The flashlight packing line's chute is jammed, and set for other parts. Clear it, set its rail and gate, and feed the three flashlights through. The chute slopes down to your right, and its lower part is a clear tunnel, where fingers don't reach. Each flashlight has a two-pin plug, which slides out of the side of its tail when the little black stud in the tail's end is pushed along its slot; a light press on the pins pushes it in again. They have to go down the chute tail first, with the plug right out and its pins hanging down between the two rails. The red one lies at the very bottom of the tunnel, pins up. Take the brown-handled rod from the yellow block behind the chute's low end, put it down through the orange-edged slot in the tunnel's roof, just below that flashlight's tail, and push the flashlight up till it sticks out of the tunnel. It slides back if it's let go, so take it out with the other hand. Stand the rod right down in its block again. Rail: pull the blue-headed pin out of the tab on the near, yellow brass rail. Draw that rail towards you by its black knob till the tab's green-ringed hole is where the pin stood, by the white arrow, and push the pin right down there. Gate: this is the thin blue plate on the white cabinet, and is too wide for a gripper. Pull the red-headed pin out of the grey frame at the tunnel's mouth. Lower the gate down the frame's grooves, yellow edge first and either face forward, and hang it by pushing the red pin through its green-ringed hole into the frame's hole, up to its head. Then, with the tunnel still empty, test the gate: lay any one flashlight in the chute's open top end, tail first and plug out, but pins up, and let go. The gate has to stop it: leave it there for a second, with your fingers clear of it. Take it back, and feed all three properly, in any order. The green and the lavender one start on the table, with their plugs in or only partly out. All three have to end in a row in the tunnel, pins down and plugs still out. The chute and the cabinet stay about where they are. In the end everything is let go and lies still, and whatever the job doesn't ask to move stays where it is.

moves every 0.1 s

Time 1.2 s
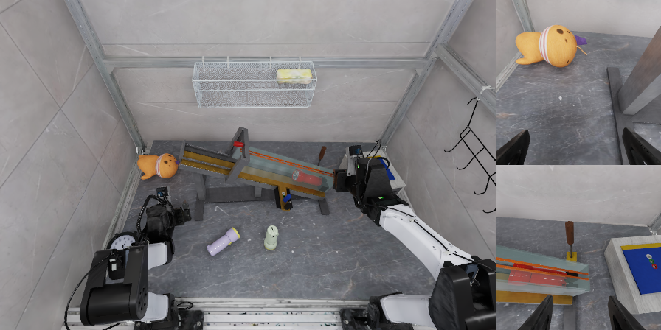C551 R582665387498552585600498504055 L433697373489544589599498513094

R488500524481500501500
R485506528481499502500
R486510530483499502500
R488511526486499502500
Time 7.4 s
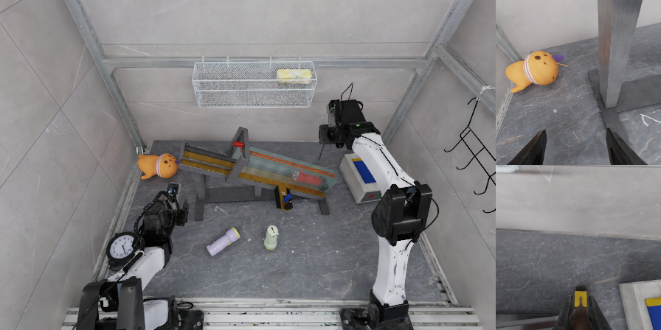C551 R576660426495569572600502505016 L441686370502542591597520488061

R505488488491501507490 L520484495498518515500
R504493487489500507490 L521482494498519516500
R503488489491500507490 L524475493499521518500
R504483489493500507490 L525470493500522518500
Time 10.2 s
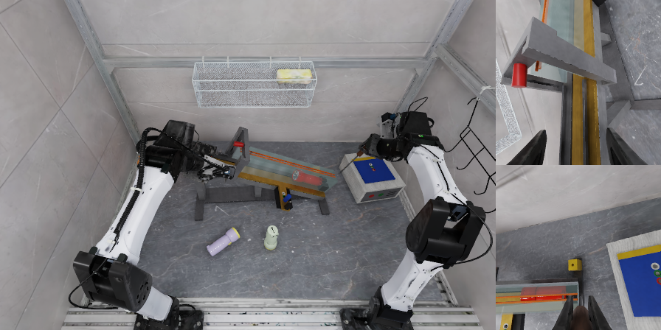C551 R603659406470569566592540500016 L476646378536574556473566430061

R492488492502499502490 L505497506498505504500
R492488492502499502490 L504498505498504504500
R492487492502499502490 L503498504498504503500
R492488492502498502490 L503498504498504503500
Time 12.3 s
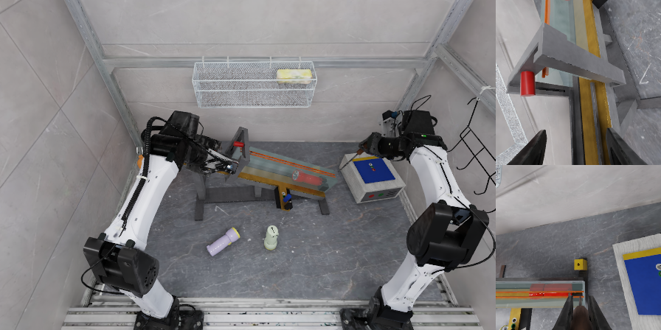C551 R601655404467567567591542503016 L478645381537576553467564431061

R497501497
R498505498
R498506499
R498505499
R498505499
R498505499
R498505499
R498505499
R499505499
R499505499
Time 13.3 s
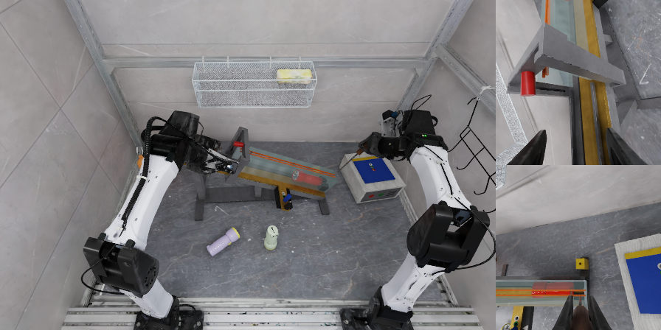C551 R600655404466567567591542504016 L478645381537576553467564431061

R500504500
R500504500
R500504500
R500504500
R500504500
R500504500
R500504500
R500503500
R500503500
R500502501
R500502501
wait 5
R499504500
R498507499501500500490
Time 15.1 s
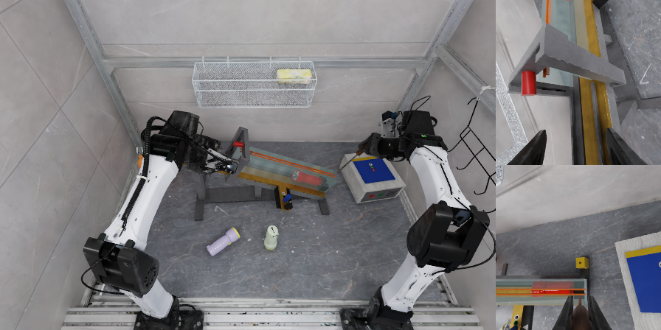C551 R600656403466567566591542503016 L478644381538576553467564431061

R498507499
R498505499503501500490
R498496501506501499490
R499492501507501499490
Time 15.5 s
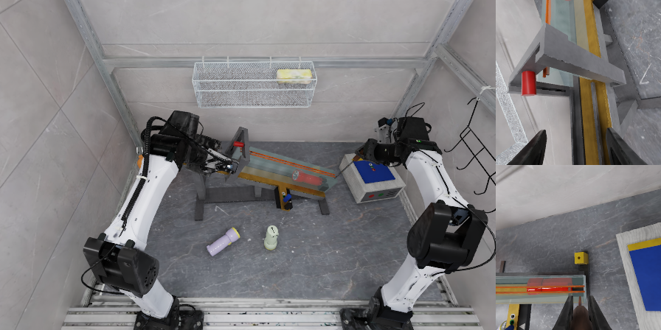C551 R599661402465568564590543502016 L478644381537576553467564431061

R499492501508501499490
R498495501507502499490
R498496501506502499490
R499496503504501499490
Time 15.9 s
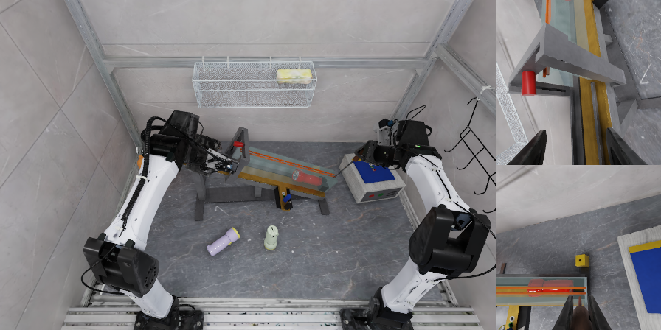C551 R598661402466565567590543504016 L478644381537576553467564431061

R500497503503501499490
R500498502
R501498502
R501498502
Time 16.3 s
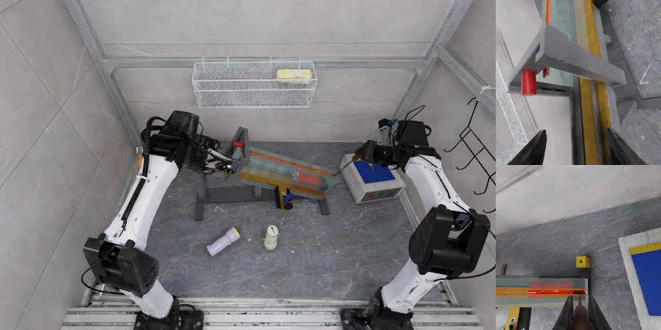C551 R598661402466565568590544504016 L478644381537576553467564431061

R501498501
R501498501
R501498501
R501498501
R501498501
R501498501
R501498501
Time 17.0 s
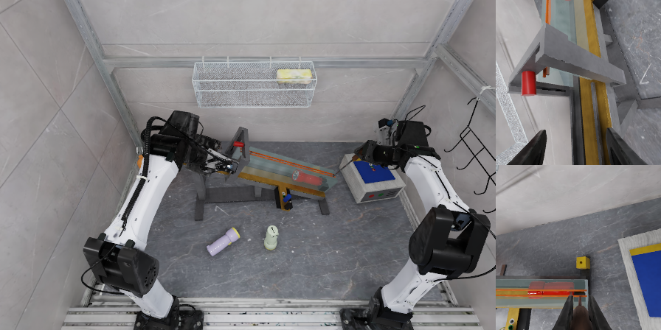C551 R598661402466564569590543504016 L478644381538576553467564431061

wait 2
R502499500
R501500500
R501501500
R500502500
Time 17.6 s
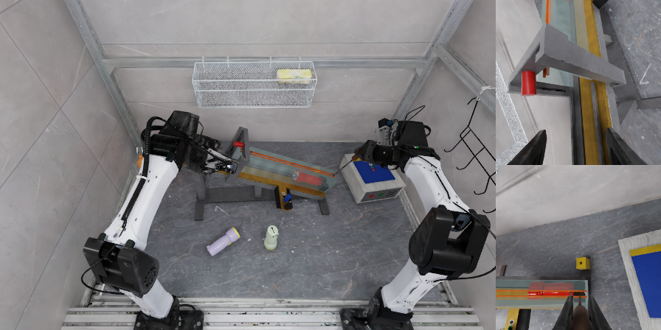C551 R598661402466564569590543504016 L478644381538576553467564431061

R500504500501501498490
R499505500
R499506500
R498509500
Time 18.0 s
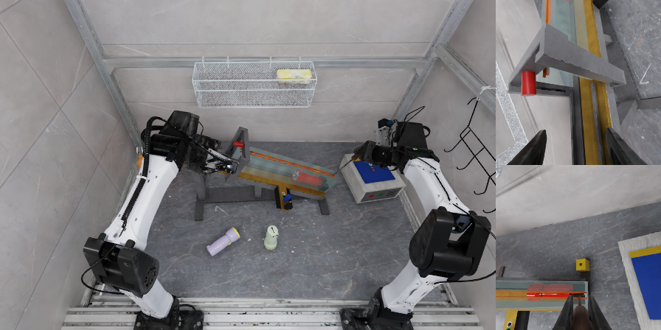C551 R597661402467563571591542505016 L478645381537576553467564431061

R498512500
R498512499
R499511498
R499511498
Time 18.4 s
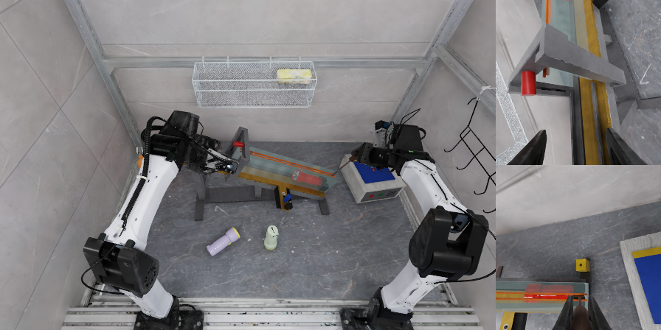C551 R596663403467563571591542505016 L478645381537576553467564431061

R499510497
R500507497
R501505497
R502503497
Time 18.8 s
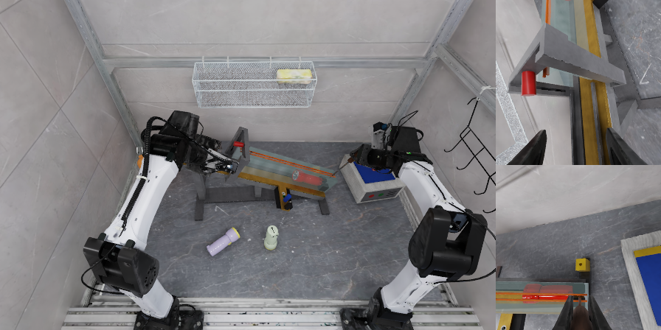C551 R596665403468563571591542505016 L478645381538576553467564431061

R502503497
R502503497
R502503497
R502503497
R502503497
R502503497
R501503497
R501503497
R501503497
R501502497
R498513499497500500490
R494523500496500500490
R491530501495500500490
R487533502495499501490
R486534503495499501490
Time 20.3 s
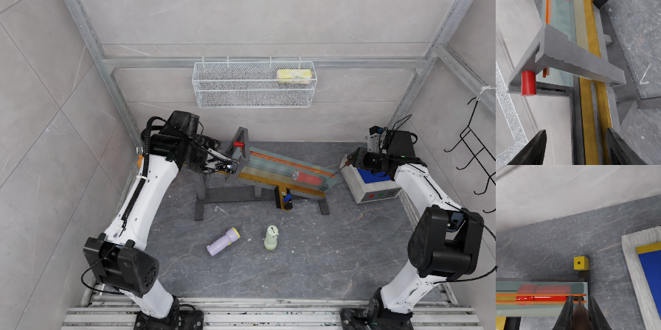C551 R594669403469564570591541504016 L478645381538576553467564431061

R485537504495499502490
R483525502495499502490
R481511500495499502490
R477499500496499502490
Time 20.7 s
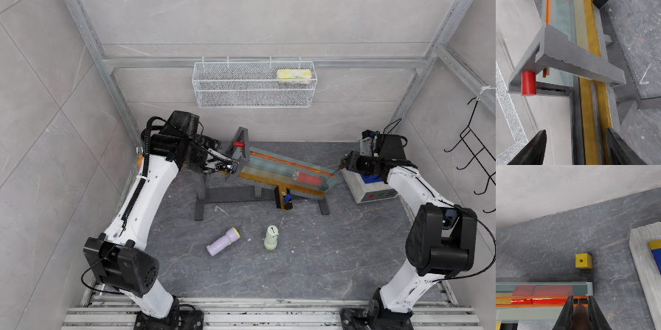C551 R590674403469565569591540503016 L478645381538576553467564431061

R473493500497498502490
R464486499499495502490
R457481497501492502490
R462481497501492503490
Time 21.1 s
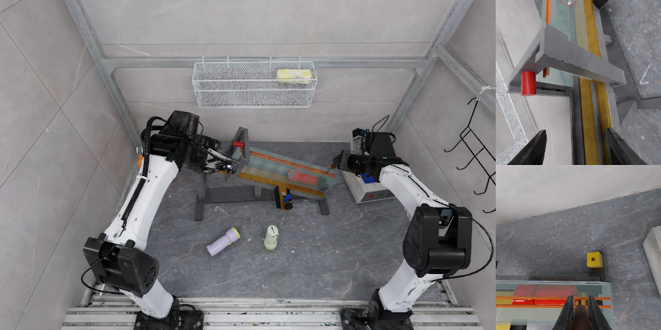C551 R581673403467566567592539506016 L478645381538576553467564431061

R460477497503492503490
R459472496504491504490
R463473496504491504490
R458471496504490504490
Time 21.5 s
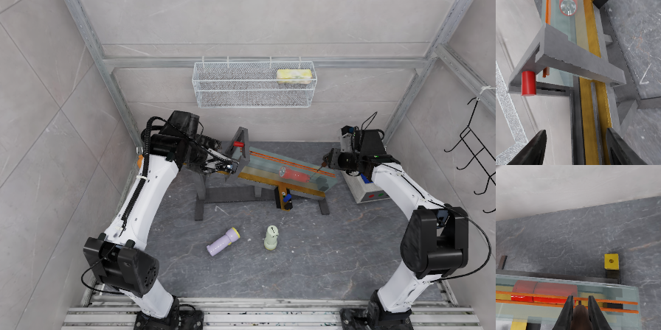C551 R572669403464565567592538512016 L478645381538576553467564431061

R454470496504489504490
R460473496503490504490
R456473496504489504490
R455475497503489504490
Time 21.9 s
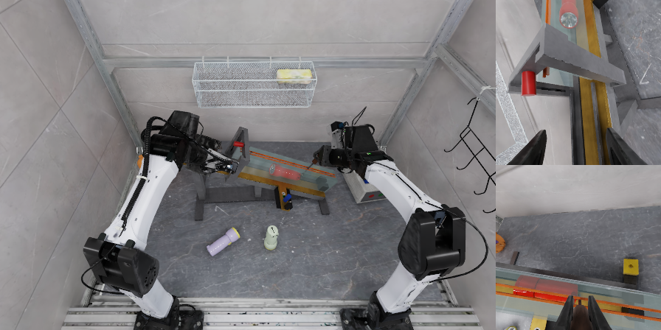C551 R562664402459563566590537520016 L478645381538576553467564431061

R461479498503490504490
R457477498503489504490
R455480498503488503490
R460483498502489503490
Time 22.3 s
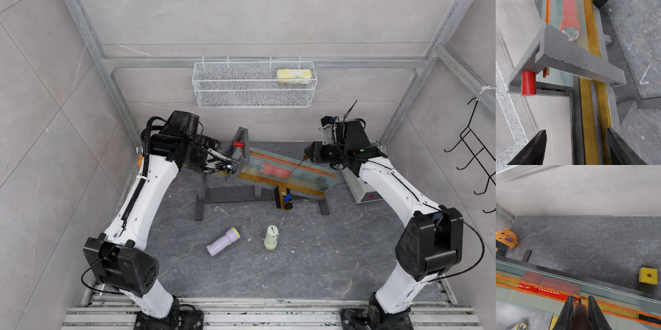C551 R552657401454560565589537528016 L478645381538576553467564431061

R455483498503488502490
R454484499503487502490
R459487499503488502490
R455485499503488502490
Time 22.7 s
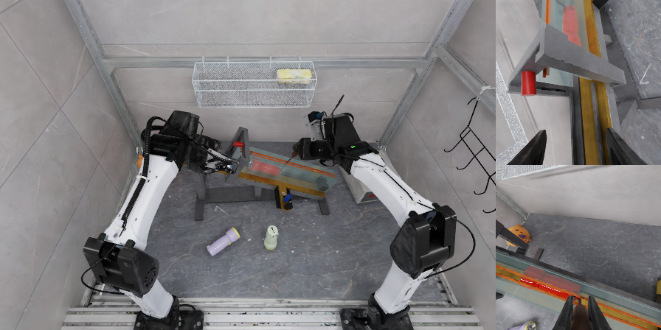C551 R542652400450558564586535537016 L478645381538576553467564431061

R454483499503487502490
R457485499503488502490
R455483498504488503490
R455483498504488503490
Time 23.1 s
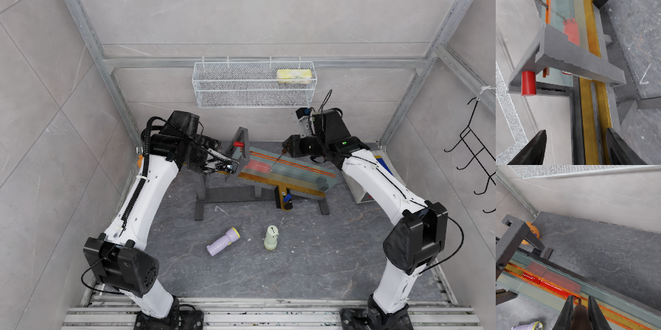C551 R532648400445557561583533544016 L478645381538576553467564431061

R459485499503489503490
R455483498503488503490
R458484498503489503490
R459484499503489503490
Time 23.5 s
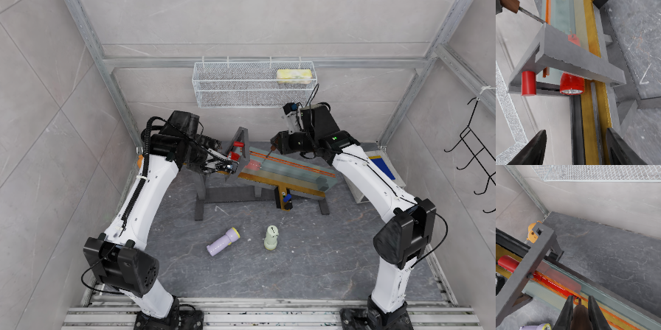C551 R522643399441555558580532551016 L478645381538576553467564431061

R468489499503491503490
R472491499503492503490
R474492500502492502490
R471490500502492503490
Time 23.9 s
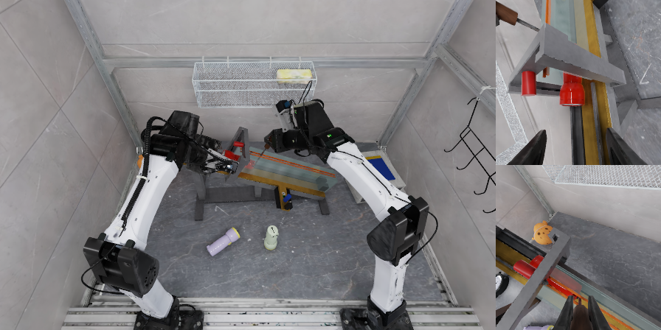C551 R517641399438555557578531554016 L478645381538576553467564431061

R473491499502492503490
R477493500503493503490
R479494500502494503490
R477493500502494503490
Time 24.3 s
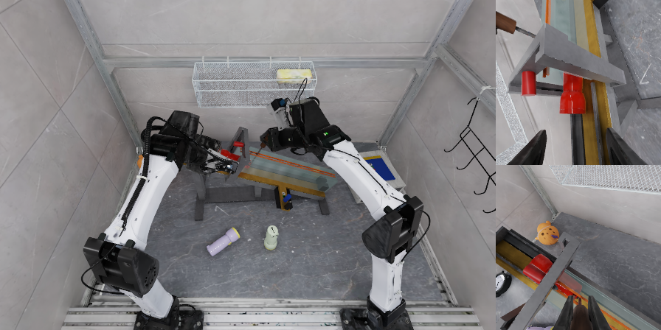C551 R514640399437555556577531556016 L478645381538576553467564431061

R476492500502494503490
R478493500502494503490
R481495500502494503490
R484497500502495503490
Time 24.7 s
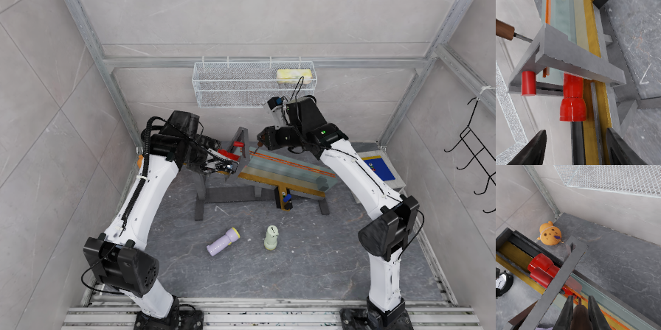C551 R512638399437554555576530557016 L478645381538576553467564431061

R484496501502496505490
R483495501502496507490
R483495501502496506490
R483495501502496506490
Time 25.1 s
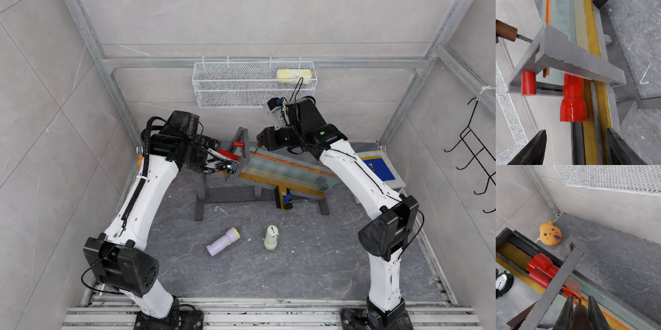C551 R511639399437554555576531557016 L478645381538576553467564431061

R484492501503496506490
R484492501503496506490
R484492501503496506490
R484492501503496506490
R485492501503496505490
R485492501503496505490
R485492501503496505490
R485492501503496505490
R485492501503496505490
R485492501503496505490
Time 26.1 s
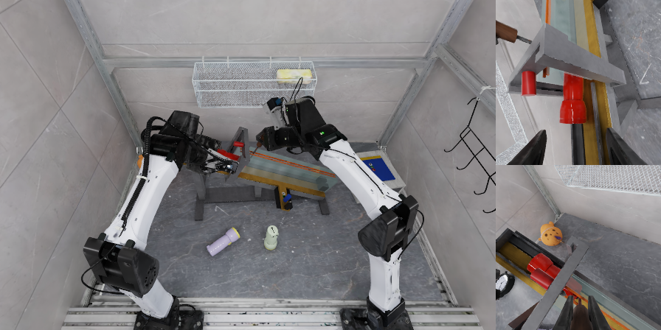C551 R511639399436554555576532557016 L478645381538576553467564431061

R486493501503496505490
R489495502502497504490
R493497502501498503490
R496498502
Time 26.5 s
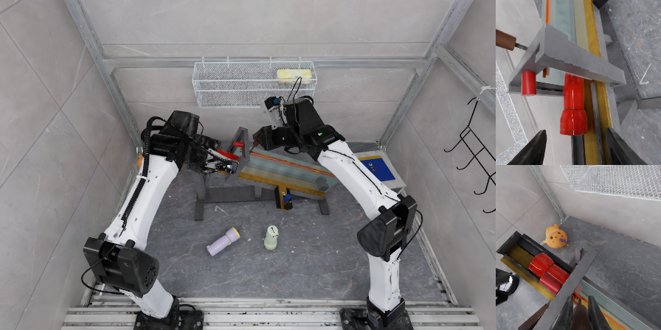C551 R508638399433551554573533560016 L478645381538576553467564431061

R497499502
R497499503
R497499503
R497499502
R497499503
R497499503
R497499502
R498499502
R498499502
R498499502
R498499502 L499507511493498498500
R498499502 L499514522486496496500
R498499502 L497521529482494496500
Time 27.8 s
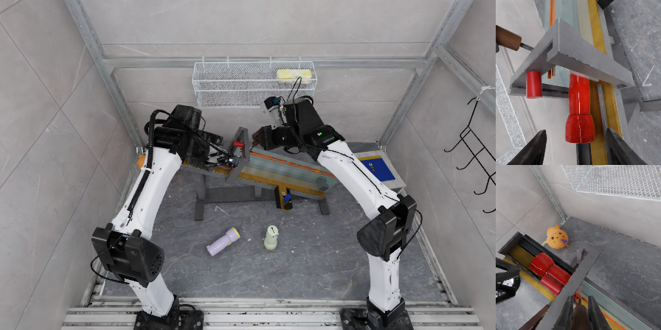C551 R508637399432550554573534560016 L479645387538578549469561427061

R499499502 L494528527479493497500
R499499502 L491526515481493498500
R500499502 L490521507484494498500
R500498502 L489518501485494498500
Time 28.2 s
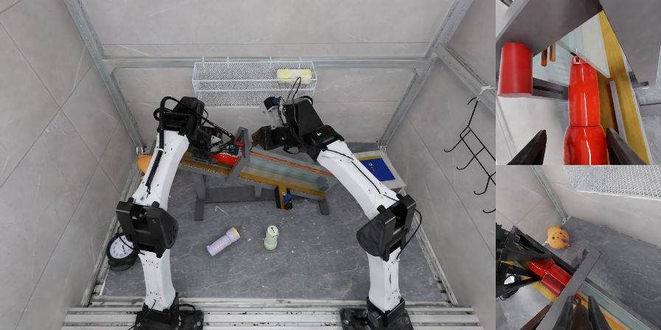C551 R507638399432550553572534560016 L477653395536585539474549417061

R500498502 L489516502487494498500
R500498502 L492513500490496498500
R500498502 L495512496492497499500
R501498502 L497507493494498499460
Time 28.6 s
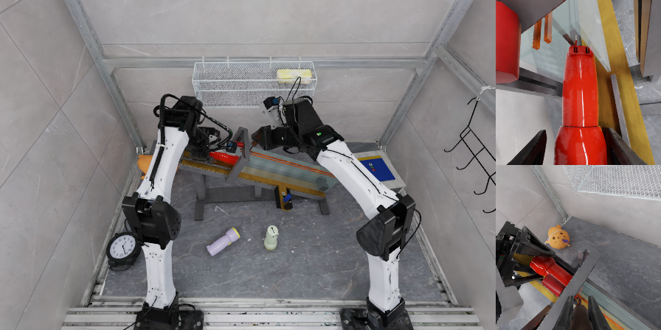C551 R507638399432550553572534560016 L475656397535587534478543413052

R501499502 L499503495496499499460
R501499502 L499502496497499499460
R501499502 L499502497497499499460
R501499502 L499502497497499499460
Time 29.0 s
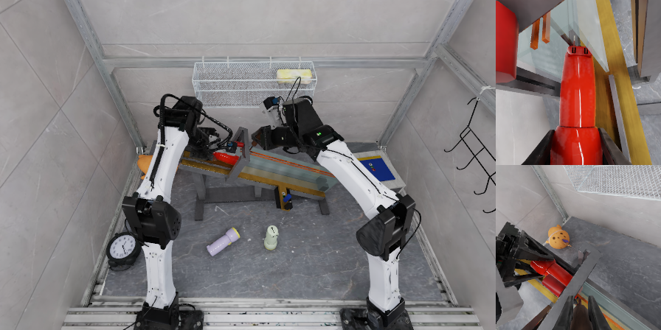C551 R507638399432550553572534560016 L475656396535587534478543412044

R501499502 L491495497503502499490
R501499502 L483489497508505500490
R501499502 L475483494511505500490
R502499502 L468478491513505502490
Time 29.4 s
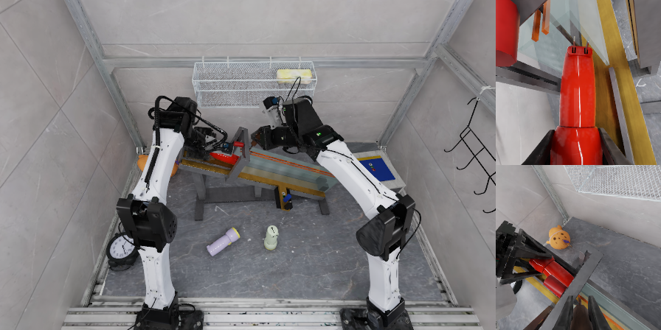C551 R507637399431549553572534561016 L472655396538585538476548416044

R502500502 L468473485514505503490
R502500502 L473470481515506502490
R503500502 L489468473516507502490
R503500502 L502468469516508501490
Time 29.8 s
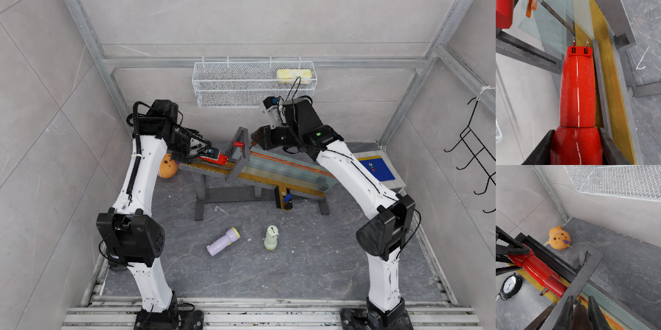C551 R507637399431549553572534561016 L464649390537581545472556422044

R503500502 L509470469514508500490
R503500502 L508476471511505500490
R503500502 L507483477508503500490
R503500502 L504489480506501500490
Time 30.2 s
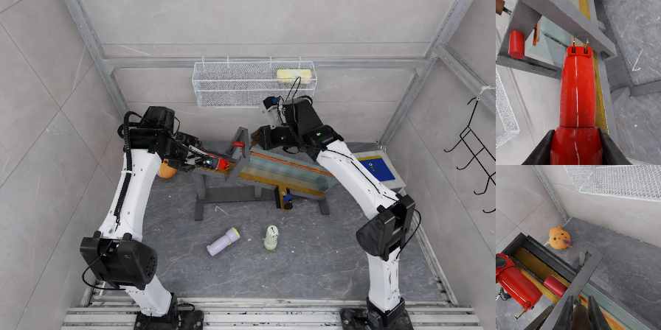C551 R506637399431549553571534561016 L466644381539578550468562428044

R503500502 L502490483505500500490
R503501502 L500491486505499500490
R503502502 L499490488505499500490
R503502502 L499490489504498500490
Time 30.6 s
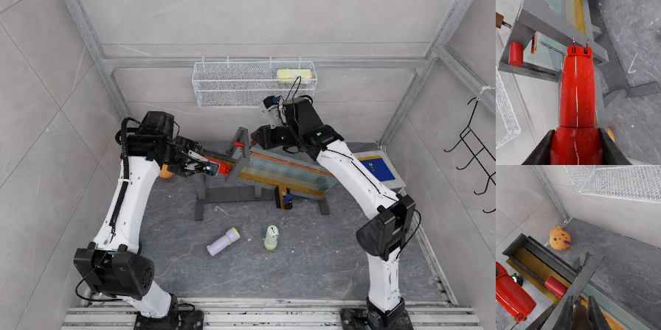C551 R506637399431549553571534561016 L466643377539577550467563429044

R503502502 L499491489504498500490
R503502502 L499492490504498500490
R503502502 L498493492503498500490
R503502502 L498492496504498500490
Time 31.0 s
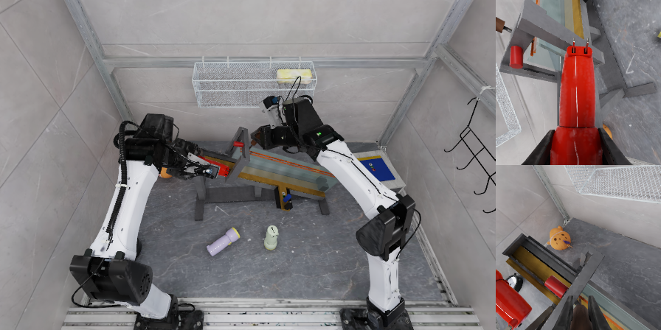C551 R506637399431549553571534561016 L466643375539577551468563430044

R503502502 L499492496503499500490
R503502502 L500492495503500500490
R503502502 L500492495
R502502501 L500492495
R502502501 L500492495
R501502500 L500492495
R501502501 L500492495
L499492496
R502502501 L499493496
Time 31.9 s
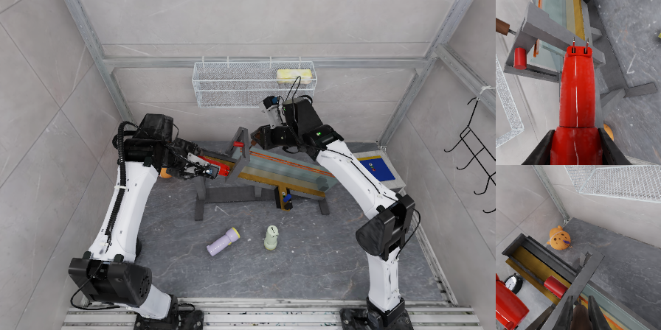C551 R506637399431549553571534561016 L466641374539576552467564431044

R501501500 L499497498
hold
hold
hold
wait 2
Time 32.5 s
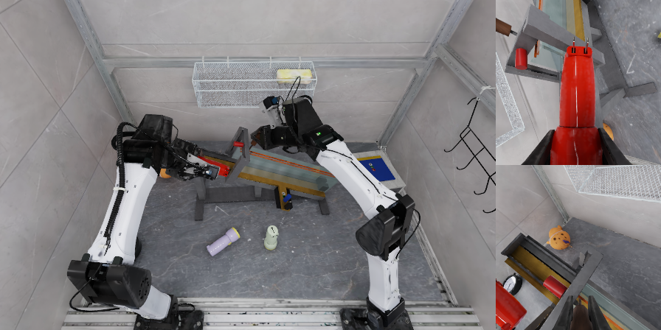C551 R506637399431549553572534561016 L466641373539576552467564431044

hold
L499497501
L500498501
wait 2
R512500498498500500490 L500497485499500500490
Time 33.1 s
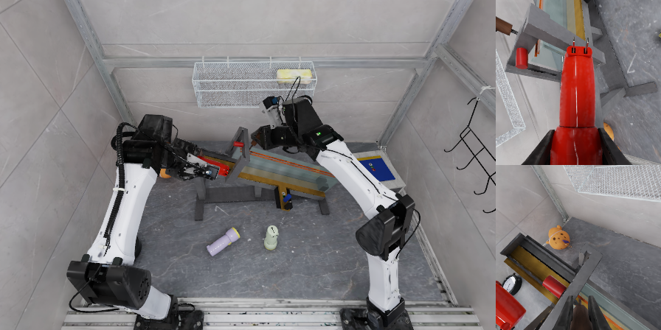C551 R507637399432550553572534560016 L466641373539575553467565431044

R523499497496502500490 L501495470498499500490
R533499495494503500490 L502493457497499499490
R532497492494502500490 L502494462496499499490
R533488491496502501490 L501498462495499499490
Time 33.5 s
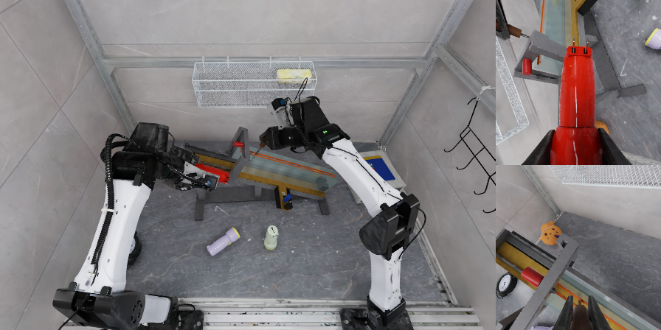C551 R515641400435555553575536555016 L467636362540574555468567433044

R532482491498502502490 L501504461493498500490
R535481490499503503490 L502507456491498500490
R529484490499502503490 L501505463492498500490
R529485491499503502490 L502507463492497499490
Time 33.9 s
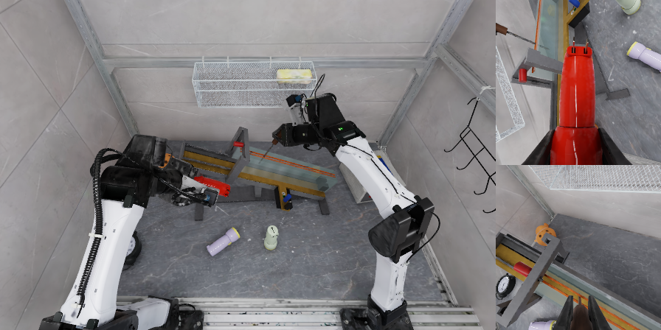C551 R525638401438555555578538550016 L468635350540575553468565431044

R529485492498502502490 L505513462490496499490
R534486492498503502490 L508517457489496498490
R529486491498502502490 L505513467491496498490
R531479491501502502490 L509516472491495497490
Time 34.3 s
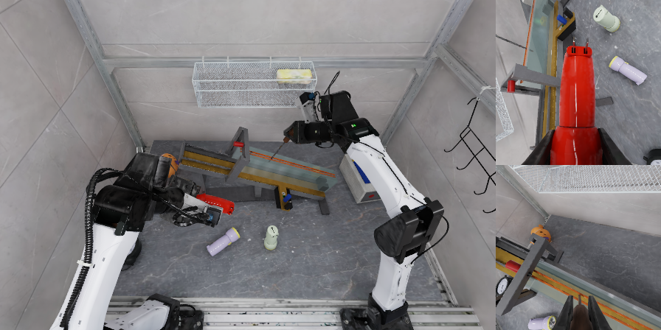C551 R534637402440557557580539545016 L471637338541577549470562427044

R533474492503502502490 L515521475491494495490
R535471492503502502490 L520525476490495494490
R535478495503505498490 L519526479490493494490
R531486499503506494490 L519525483491491493490
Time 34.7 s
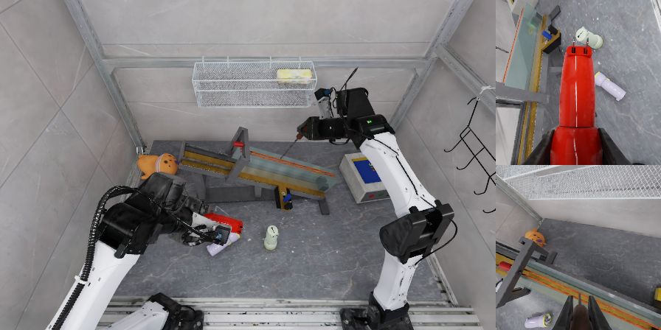C551 R545634403444558560583539540016 L478645327545579541473556422044

R528496500502508490490 L521528484490491493490
R522498498502506491490 L515521491492492494490
R525503501501508490490 L516520494492491494490
R529506504500509489490 L519522493492492493490
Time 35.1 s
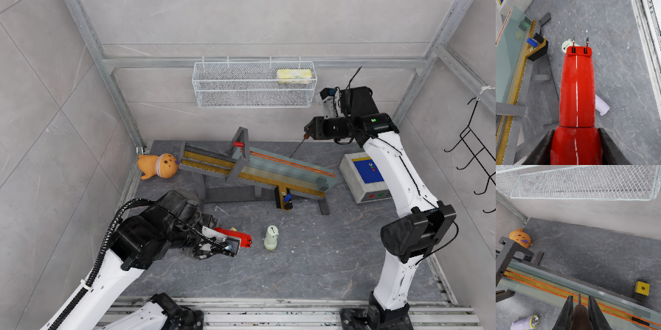C551 R551635404454562563589531535016 L483654321547581535479549415044

R534508506499511487490 L523529489490493493490
R528506505499509490490 L518522493492493494490
R527510507499509489490 L519521498492492493490
R528518509497510488490 L523524500492493492490
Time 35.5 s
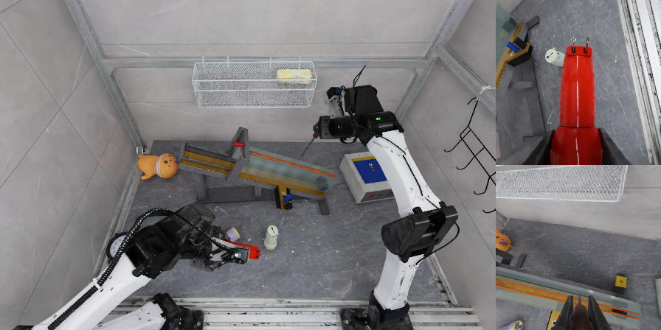C551 R558636406466566567594521527016 L489663316549582529485541410044

R531522511497511487490 L527531498490494492490
R528518509497509489490 L523524499492496493490
R527519516499509490490 L525523504491496492490
R526521523500509490490 L527525507491496491490
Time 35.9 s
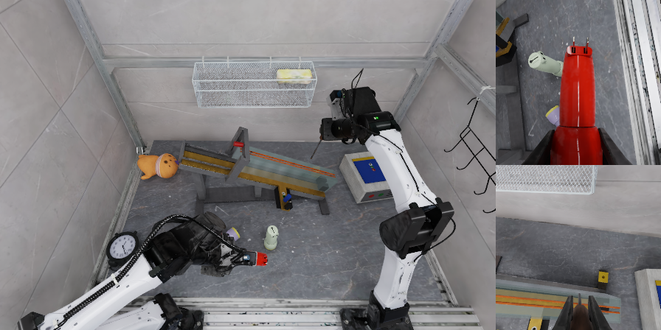C551 R566642409479570568598512518016 L494673315552582524490534406044

R527524530501510489490 L530533507489497491490
R522518527503508491490 L525525506491498492490
R519518527503507493490 L525522510492498491490
R516519528504506494490 L526521514493498489490
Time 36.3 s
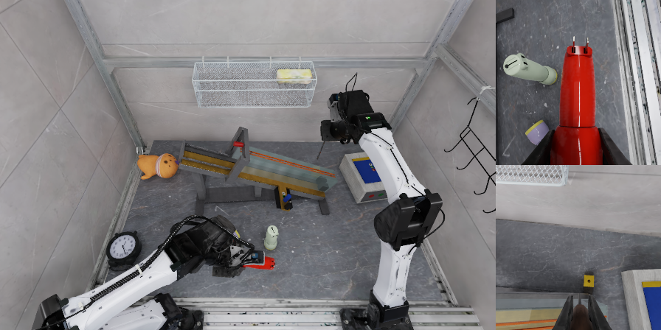C551 R571650417490572568599504511016 L500684316555582517494524403044

R515525531503505495490 L526529516492498490490
R513533526501504495490 L526534517491498491490
R511537518500503496490 L528532518492498490490
R508533511500503497490 L527526517493498489490
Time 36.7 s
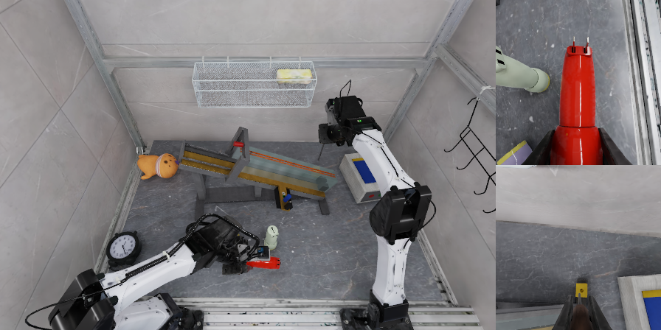C551 R574661423495574567600499508017 L505697320557581510498514401044

R506531506501502498490 L522528514495499490490
R505526505503501499490 L518531512497499491490
R504518504504501500490 L514524508498500493490
R504502503505501500490 L511521506500501494490
